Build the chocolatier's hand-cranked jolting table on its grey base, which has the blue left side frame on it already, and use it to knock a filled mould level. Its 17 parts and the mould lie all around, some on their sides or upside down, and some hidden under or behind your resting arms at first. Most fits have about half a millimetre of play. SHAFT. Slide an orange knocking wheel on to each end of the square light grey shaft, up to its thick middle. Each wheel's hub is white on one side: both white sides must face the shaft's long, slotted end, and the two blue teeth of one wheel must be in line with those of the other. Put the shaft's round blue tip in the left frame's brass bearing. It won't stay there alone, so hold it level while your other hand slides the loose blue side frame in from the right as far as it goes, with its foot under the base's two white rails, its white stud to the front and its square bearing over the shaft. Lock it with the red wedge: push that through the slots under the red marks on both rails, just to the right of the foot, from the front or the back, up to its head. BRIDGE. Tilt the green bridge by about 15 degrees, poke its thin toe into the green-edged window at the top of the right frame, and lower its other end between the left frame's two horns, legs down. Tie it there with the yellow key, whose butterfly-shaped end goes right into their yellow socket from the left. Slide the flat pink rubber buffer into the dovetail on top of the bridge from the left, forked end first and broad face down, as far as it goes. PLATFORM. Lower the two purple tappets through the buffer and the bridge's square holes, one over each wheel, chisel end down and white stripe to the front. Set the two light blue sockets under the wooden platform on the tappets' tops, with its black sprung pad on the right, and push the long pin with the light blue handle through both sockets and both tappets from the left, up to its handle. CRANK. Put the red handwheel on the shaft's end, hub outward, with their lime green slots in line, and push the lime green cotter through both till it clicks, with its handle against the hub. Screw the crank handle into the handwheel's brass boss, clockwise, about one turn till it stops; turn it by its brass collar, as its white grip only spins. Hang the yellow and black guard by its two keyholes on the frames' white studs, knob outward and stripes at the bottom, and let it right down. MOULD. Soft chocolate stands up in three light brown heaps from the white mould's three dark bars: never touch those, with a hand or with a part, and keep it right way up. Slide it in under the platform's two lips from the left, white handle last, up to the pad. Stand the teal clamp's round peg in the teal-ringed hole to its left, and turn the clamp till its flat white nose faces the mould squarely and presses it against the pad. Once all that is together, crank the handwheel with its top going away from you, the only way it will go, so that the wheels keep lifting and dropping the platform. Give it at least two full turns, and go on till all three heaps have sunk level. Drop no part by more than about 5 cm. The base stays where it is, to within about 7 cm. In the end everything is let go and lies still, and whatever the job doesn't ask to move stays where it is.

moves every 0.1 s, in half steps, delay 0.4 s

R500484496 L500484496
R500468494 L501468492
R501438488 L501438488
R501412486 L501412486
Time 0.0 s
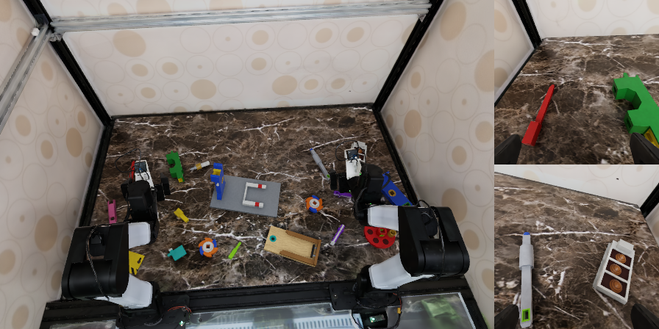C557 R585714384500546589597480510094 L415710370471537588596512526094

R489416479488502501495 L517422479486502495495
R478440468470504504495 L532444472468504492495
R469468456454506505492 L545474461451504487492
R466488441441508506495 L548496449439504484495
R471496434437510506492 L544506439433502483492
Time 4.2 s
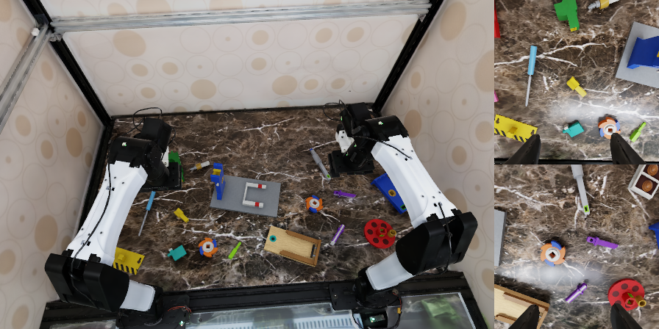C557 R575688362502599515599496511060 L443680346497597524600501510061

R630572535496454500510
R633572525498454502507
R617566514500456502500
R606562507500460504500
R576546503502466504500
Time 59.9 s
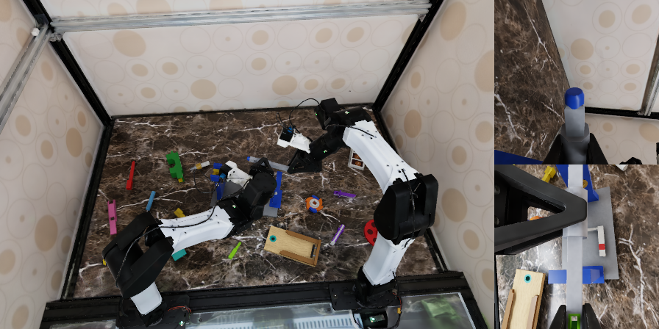C557 R531688364438578491520527594012 L512684369519528594517405524019

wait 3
R500500500500500500514
R500500500500500500513
R506494502500500500511
R510488503
R528468504
R542448505
R538456507
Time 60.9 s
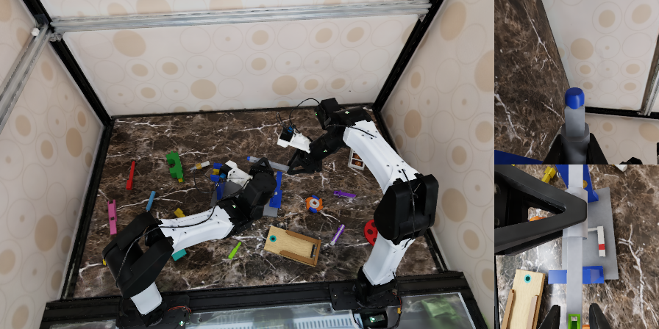C557 R531688364437578491520527594024 L512684369519528594517405524019

R526480500
R511504491490498499500
R507508492490498499500
R502508496492498499500
R502508498492498499500
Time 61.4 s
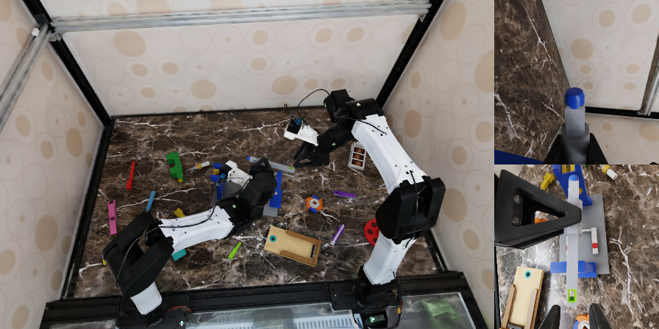C557 R535680365437578495520523595024 L512684369519528594517405524019

R502508502
R502508504
R502506504
hold
hold
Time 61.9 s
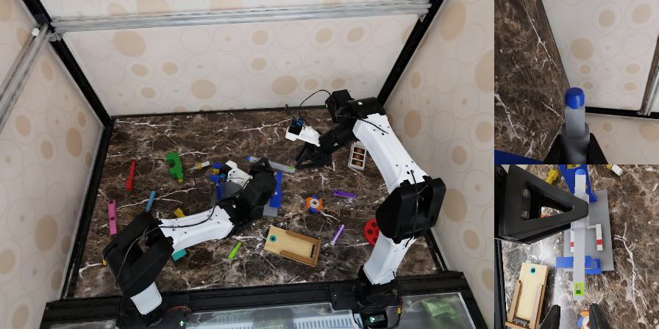C557 R536680364438578491519526595024 L512684369519528594517405524019

hold
hold
hold
hold
L485488511503500508490
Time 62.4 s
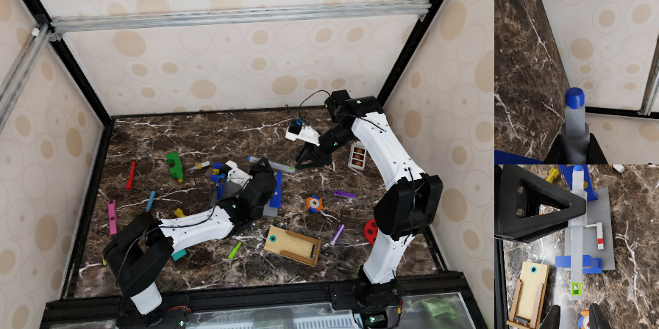C557 R536681364438578490519527594024 L512684369519528594517405524019

L472476522509500515490
L439448546518498533490
L416420560525498546490
R474510494510494495500 L395390563532498556490
R449520486519486489500 L388364558538500563490
R408532473535476482507 L384352548539500569490
R378534461550470479507 L383356542539498575490
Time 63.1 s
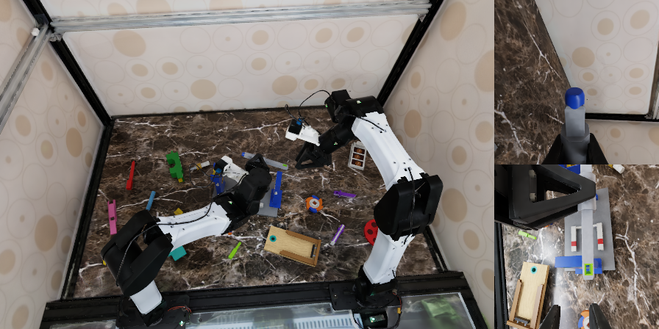C557 R536681364438578490519527594024 L504684375512527595532408522019

R371528459559474482528 L383374532536500587490
R372524467565482489525 L384390526531502596490
R390544470553494494534 L403430517527514606490
R400562471540502499522 L421468511520522612490
R416578466528508502524 L444510500514532615490
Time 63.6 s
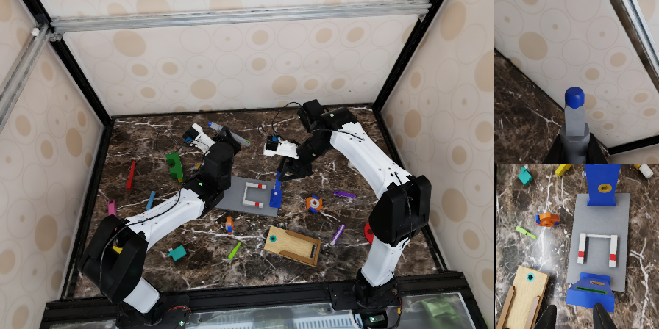C557 R518689354446584489500514599042 L476664388496512599568427511020

R425582461522510504513 L462528493512540617490
R433578455518510505506 L469526482516544615490
R437572455516510507500 L474518472522546614490
R445556480515512509500 L479510460530548612490
R454544505513512509500 L481508453534550611490
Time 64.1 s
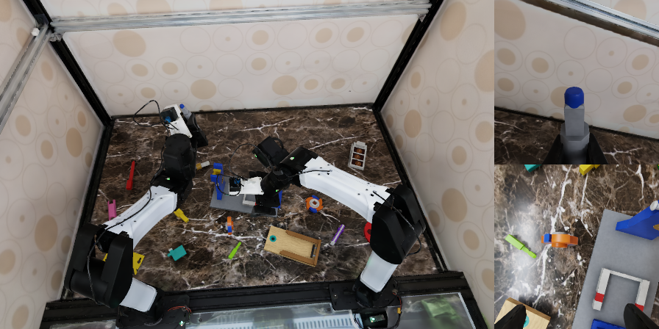C557 R500706340453588496489499599088 L454663393498505600599485502020

R466524522513512509500 L484506441540550611490
R478510523512510507500 L487506433544550611490
R487502517510508505500 L493504423548550612490
R491502513510508505500 L498504416552552610490
R493502512508506503500 L502504408557552608490
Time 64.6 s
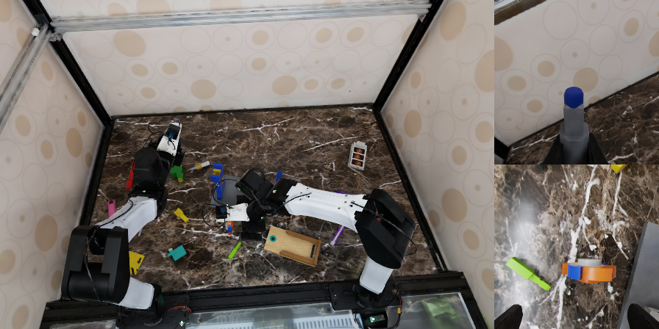C557 R492718332452588499490496599088 L441676389517508598585550481020

R495504512508506503500 L507508400561552608490
R497502508506506500500 L516502411554546590490
R500502504 L525494426547540571490
L530482448537532547490
L529482464524522528490
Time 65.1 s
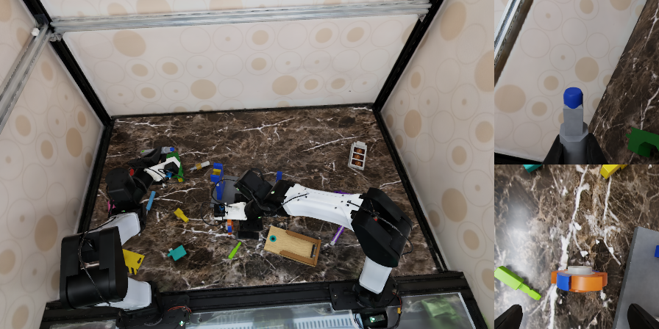C557 R490718334451587502492493599088 L433684376536506593532593482020

R498498498 L524484476515516513490
R498498498 L519488479510510507490
R500498498 L515490481506508502490
L513492483504506500490
L511492487504506500490
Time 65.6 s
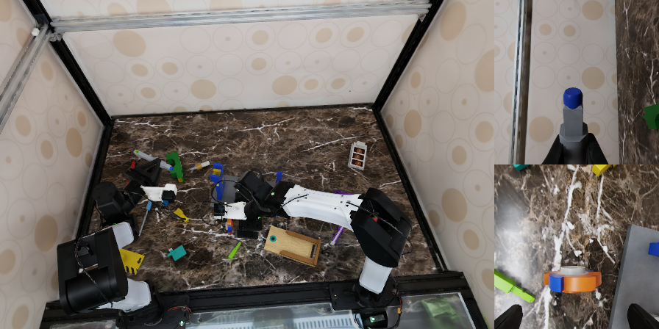C557 R490719334451587505494491599088 L434684369548503587501600496019

L507496492
L502500496
hold
hold
hold
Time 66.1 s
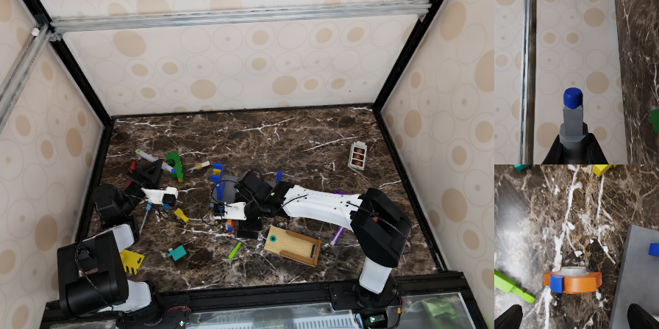C557 R490719334451587505494491599088 L436683367551501586499600500020

hold
R490514499
R478532498500496502500
R472542500
R470552502
R476542502
R478532504
R482520505
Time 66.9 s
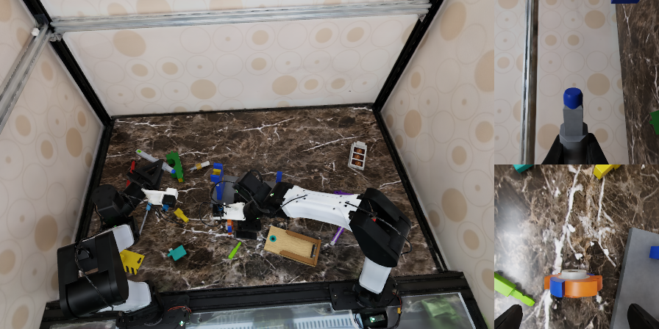C557 R489721334450587505493491599088 L436683366552501585499600500020

R486518503
R490514503
R492512503
R494512502
R494512502
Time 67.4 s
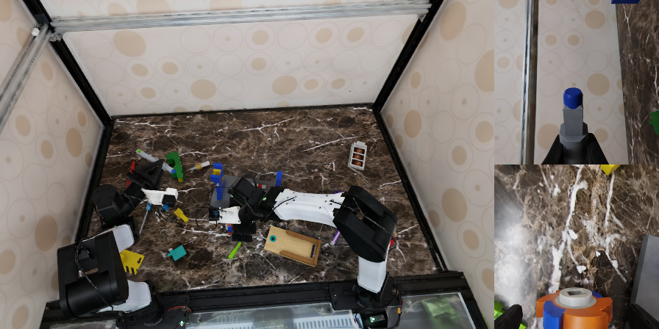C557 R486726334450587504492491599088 L436683366552501585499600500020

R494512502
R496510502
R496504502500502502460
R496498502500502502460
R498496502500500502460
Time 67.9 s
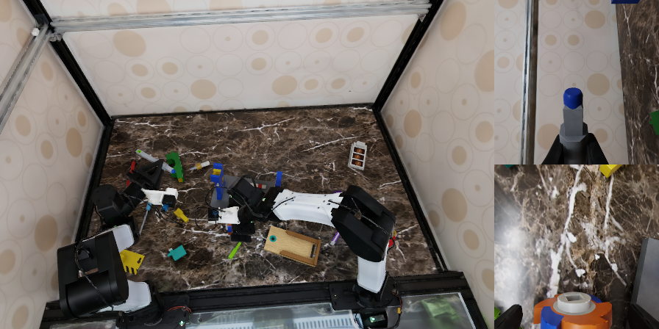C557 R485728334450587504492491599088 L436683366552501585499600500020

R500498500500500500460
R500498500500500500460
R500498500500500500460
R500490500
R500482500
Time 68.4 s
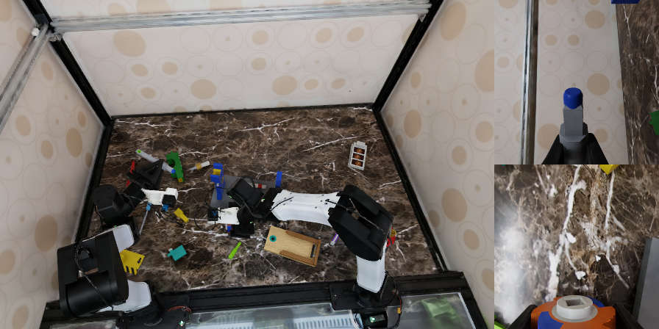C557 R485728334450587504493491599061 L436683366552501585499600500020

R500466500
R500450500
R498436500
R500428500
R502438498
R504452496
R506468496
